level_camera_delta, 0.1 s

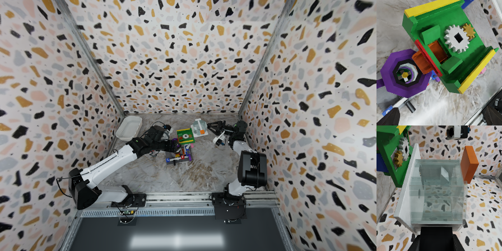R 140 609 499, -96 -3 28, 0 -100 -10, 32. L -83 664 392, 58 70 41, 81 -45 -39, 93. Camera 898, 1 77 64, 100 -1 0

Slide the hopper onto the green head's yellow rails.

R502520501488500502468 L500500500500500500501
